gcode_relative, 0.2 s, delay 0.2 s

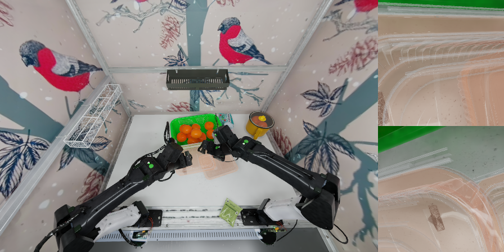R 271 -33 190, 30 51 -81, -8 -83 -55, 93. L 237 95 187, 52 -38 -77, 3 -89 46, 92. Camera -50 58 804, 64 0 -77, -1 -100 -1

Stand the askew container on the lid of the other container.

T1 G91 G1 X5.2 Y-30.5 Z0.9 A0.1 B-0.1 C2.8 S93.2
T2 G91 G1 X0.3 Y-31.6 Z0.6 A0.3 B-0.1 C2.6 S91.8
